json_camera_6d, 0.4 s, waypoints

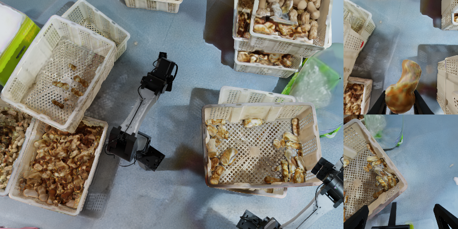R 575 207 1534, 27 -10 96, 81 56 -17, 94. L -46 -145 1770, 2 -19 98, 99 14 1, 37. Camera 2209, 0 -29 -96
{"right": {"position": [0.575, 0.207, 1.534], "rotation": [0.514, -0.825, -0.235, 0.813, 0.556, -0.173], "gripper": 0.094}, "left": {"position": [-0.046, -0.145, 1.770], "rotation": [0.138, -0.973, -0.186, 0.990, 0.138, 0.010], "gripper": 0.037}}

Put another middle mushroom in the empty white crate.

{"right": {"position": [0.575, 0.206, 1.534], "rotation": [0.514, -0.825, -0.235, 0.813, 0.556, -0.173], "gripper": 0.095}, "left": {"position": [-0.182, -0.204, 1.821], "rotation": [-0.130, -0.963, -0.236, 0.988, -0.146, 0.054], "gripper": 0.035}}
